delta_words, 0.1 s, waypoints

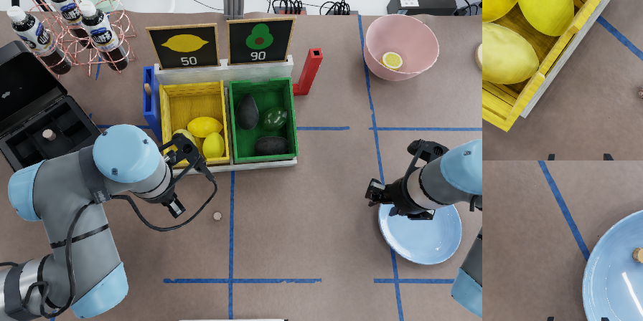R 341 711 134, 0 100 0, 88 0 -47, 47. L -155 696 153, -2 100 3, 65 3 -76, 49. Camera 786, 2 95 33, 100 -2 0

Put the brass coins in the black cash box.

R right 96 up 6 away 1 ccw 11 open 1 L right 83 down 11 near 44 tipaway 0 close 1
